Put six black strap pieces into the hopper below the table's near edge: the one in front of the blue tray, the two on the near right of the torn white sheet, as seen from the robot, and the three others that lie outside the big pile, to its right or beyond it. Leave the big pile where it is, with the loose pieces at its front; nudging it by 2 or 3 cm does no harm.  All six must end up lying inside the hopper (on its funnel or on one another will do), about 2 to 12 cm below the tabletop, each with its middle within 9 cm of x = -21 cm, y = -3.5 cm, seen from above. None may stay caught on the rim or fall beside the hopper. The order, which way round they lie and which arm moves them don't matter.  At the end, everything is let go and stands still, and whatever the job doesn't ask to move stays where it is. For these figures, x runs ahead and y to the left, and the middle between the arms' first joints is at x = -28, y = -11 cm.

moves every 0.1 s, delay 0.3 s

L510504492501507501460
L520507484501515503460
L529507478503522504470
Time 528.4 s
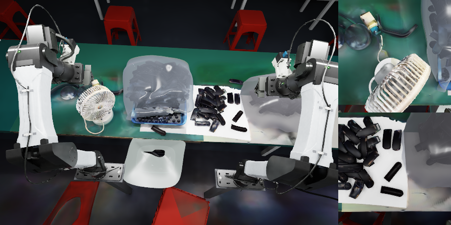C560 R594636350503589546600499496092 L417635362502587549600499496092

L534502477506526505487
L535504477507527505494
L535506478506527505500
L535510479505527504500
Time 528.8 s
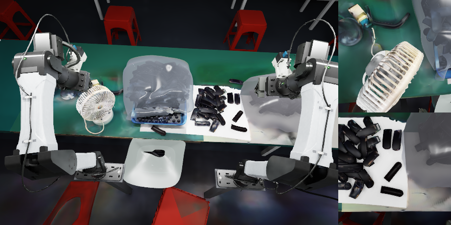C560 R594636350503589546600499496092 L424640355507588546598502481041

L535511480505527504500
L534514481505527504500
L533515482505527504500
L532517484505526504500
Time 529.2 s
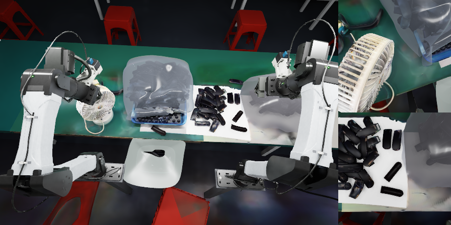C560 R594636350503589546600499496092 L434644347516587546589508455041

L531519485505526504500
L529522487504526504500
L527524489504525505500
L526526492505525505500
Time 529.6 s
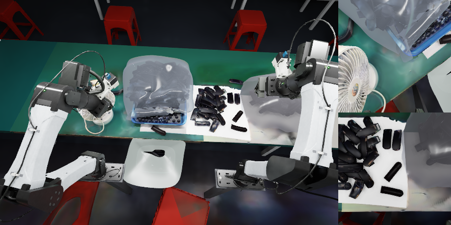C560 R594636350503589546600499496092 L445651341525587543572513432041

L524528494505525505500
L521530497505525505500
L520531499504526505500
L521532499504527505500
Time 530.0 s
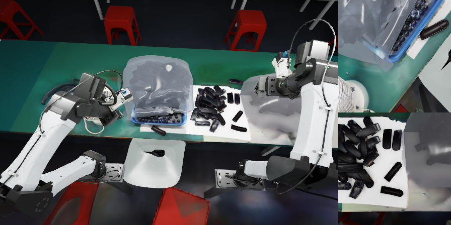C560 R594636350503589546600499496092 L454661337532587538551518416041

L522532499503528504500
L523533498503529504500
L523533499502529504500
L525532498503530504500
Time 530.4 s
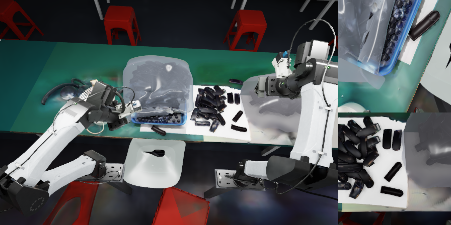C560 R594636350503589546600499496092 L459673338536587533528524407041

L526531498503530503500
L526529496502528503500
L524525496502525502500
L522519496502522501500
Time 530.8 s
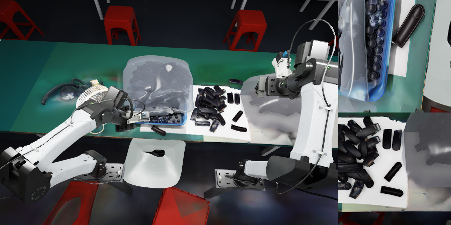C560 R594636350503589546600499496092 L466685339538589525501526404041

L519514496501516500500
L517511496501511499500
L515509497500508499500
L513507497500506499500
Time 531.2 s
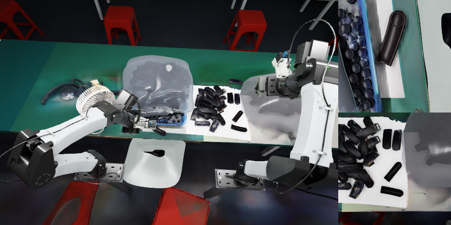C560 R594636350503589546600499496092 L472693339539590518480527406041

L511506498500505499500
L511505498500504498500
L510505498500503498500
L510506498500503499500
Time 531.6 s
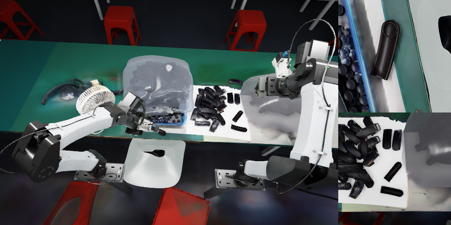C560 R594636350503589546600499496092 L475696339539591516474527407041

L508504498500503499500
L505502498
L504500499
L504499499
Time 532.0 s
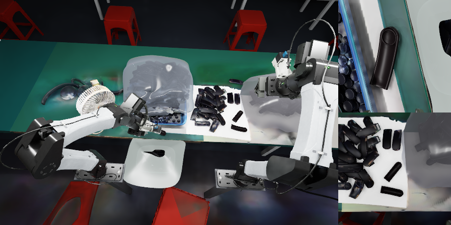C560 R594636350503589546600499496092 L477698338540590515472528408041

L504499499
L504499499
L503500499
L502500499
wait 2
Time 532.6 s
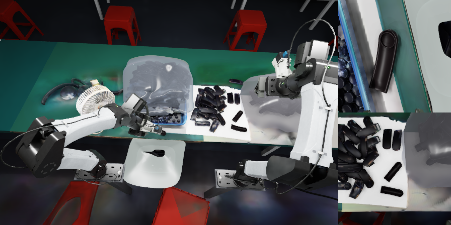C560 R594636350503589546600499496092 L478698338540590515472528408041

R503510498499493499460 L503502500
R506521496497485498460 L506503501
R507530494496478497475 L508505501
R505529494498474497494 L508505501
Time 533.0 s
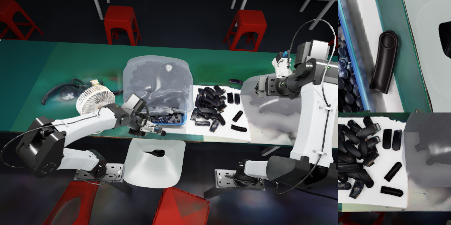C560 R594637350502589546600499497072 L478698338541590515471528408041

R503528494499472498500 L509505502
R502526494500471498500 L509505503499497500500
R502526495500470498500 L509506504499497500500
R502527495500470498500 L510505506500496500500
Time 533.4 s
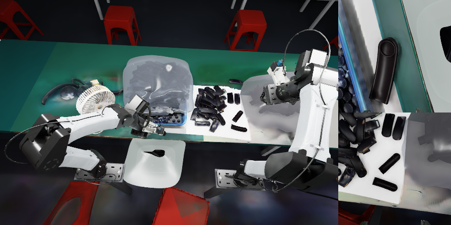C560 R598648348496592538599497516048 L481700338541590514470528409041

R503529496499470498500 L510505507501496500500
R504532496498470498500 L510504508501496500500
R504533497498470498500 L510504508501496500500
R504532496498471498500 L510504508501496501500
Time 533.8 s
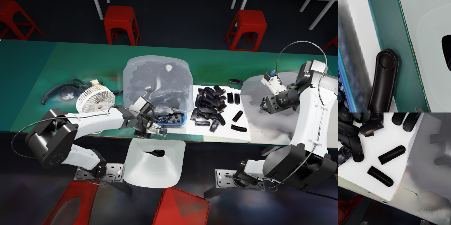C560 R600657345489594533591496542048 L485703338542590513470527408041

R505532496499471499500 L510503509502497500500
R505532495498472499500 L510501511502496500500
R504533495498472499500 L510500511503496500500
R502534495498472499500 L511500510503497500500
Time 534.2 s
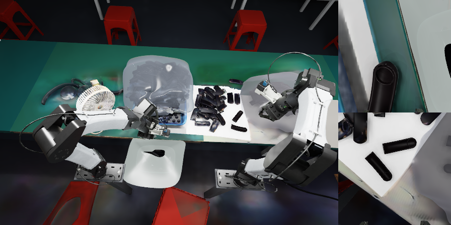C560 R603667343484596524576496565048 L487707338541591512470525408041

R501535496498472498500 L511498511503497499500
R499535495497472498500 L510497511503497499500
R496534496496473497500 L509499509502497500500
R493531496496476497500 L508500508502497501500
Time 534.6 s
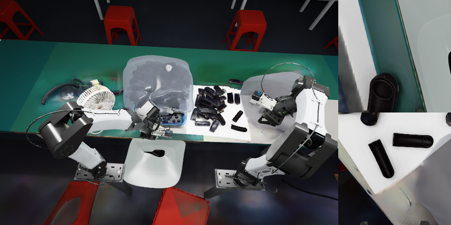C560 R604679342479597516553498584048 L490709338541590512471526408041

R492524497497480498500 L506501507502497501500
R491520498498486499500 L504501506502497501500
R492517499499491500500 L502502506501498502500
R491516499498493500500 L501502505501498502500
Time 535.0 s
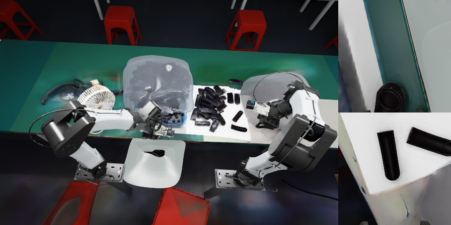C560 R603688342480598508534499594048 L492709338543589514472527408041

R491515498498495501500 L501502505501498502500
R491514499498496501500 L501502505501498502500
R492513498498497501500 L501503505501498502500
R492512499498497501500 L500503504501498502500
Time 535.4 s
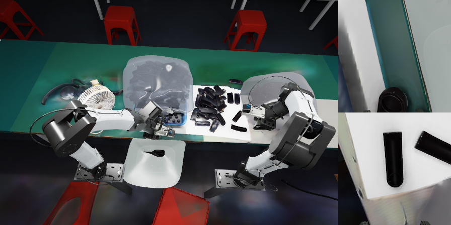C560 R602691342480598507529499596048 L493709339543589514472528408041

R492512498498497501500 L499503503
R493510498 L498503502
R494507498 L498503502
R495505498 L498503502
